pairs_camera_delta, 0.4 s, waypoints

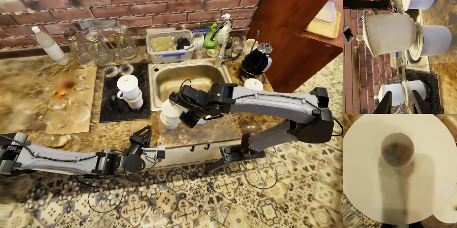R 61 17 648, -29 22 93, 61 -71 35, 16. L -97 71 640, 41 -70 59, -6 62 78, 29. Camera 761, -1 -45 -89

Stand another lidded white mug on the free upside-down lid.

R: position x=-11 y=-13 z=-12 rotation rx=+3.0 ry=-3.6 rz=+2.0 grip=-16 | L: grip=+1
